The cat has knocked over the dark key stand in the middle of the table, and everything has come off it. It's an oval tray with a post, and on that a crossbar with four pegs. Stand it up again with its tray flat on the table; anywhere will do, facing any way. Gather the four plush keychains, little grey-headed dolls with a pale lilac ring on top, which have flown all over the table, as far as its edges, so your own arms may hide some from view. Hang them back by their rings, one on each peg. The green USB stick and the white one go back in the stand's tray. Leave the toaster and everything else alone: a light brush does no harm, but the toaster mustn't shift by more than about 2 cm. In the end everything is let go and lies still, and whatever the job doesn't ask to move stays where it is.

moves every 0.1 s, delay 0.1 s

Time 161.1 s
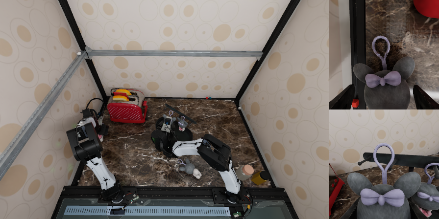C550 R509682385525508597596509475059 L389716384486593534599514502088

R504528498496501493490 L501506500
R503527498497501493490 L501506500
R503526499497501493490 L500506499
R503526499497501493490 L500506500
R503526499497501493490 L500506499
R503526499497501493490 L500505500
R503526499497501493490 L500506499
R503526499497501493490 L500506500
R503526499497501494490 L500506499
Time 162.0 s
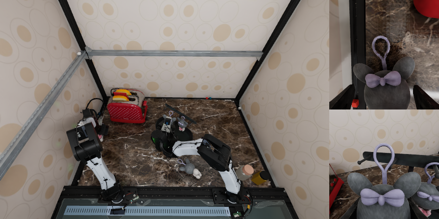C550 R509683385525508597596508475059 L389716384486593534599514502088

R504524498497501494490 L500506500
R504516498498501496490 L500506500
R504509498 L500506500
R503508499 L500506499
R503508499 L500506499
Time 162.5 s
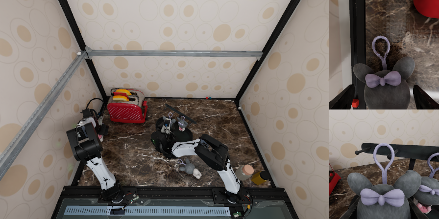C550 R509687385525509596597504475059 L389717384486593534599514502088

R503508499 L500505500
R503508499 L500505500
R503508499 L501505500
R503507499 L500505500
R503506499 L501504500
R503503499 L500504500
R502502499 L500504500
R502501499 L500504500
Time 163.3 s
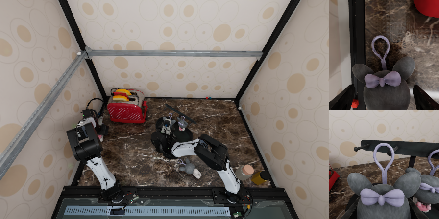C550 R509689385525510596597502475059 L389717384486593533599514502088

R502501499 L500504500
R502501499 L500504500
R502501499 L501504500
R502501499 L500502500
R502501499
R502501499
hold
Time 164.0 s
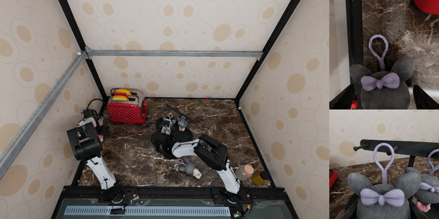C550 R509689384525510596597502474059 L389718384486594532599514501088

hold
hold
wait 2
R504500504 L500500501500500501493
R508500509 L500500501500500501493
R511501513 L500500501500500500486
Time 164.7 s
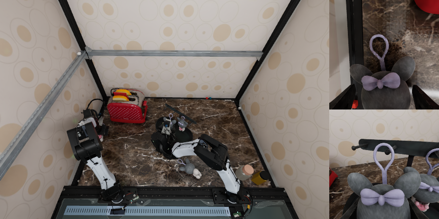C550 R510690384526510596596501473059 L389718384486594532599514501084

R510499515 L500500501501500500486
R504498511500497501490 L500500501501500500486
R502499509501497502490 L500500501501500500486
R502499508501497502490 L500500501500500500486
R502500509501498502490 L500500501500500500486
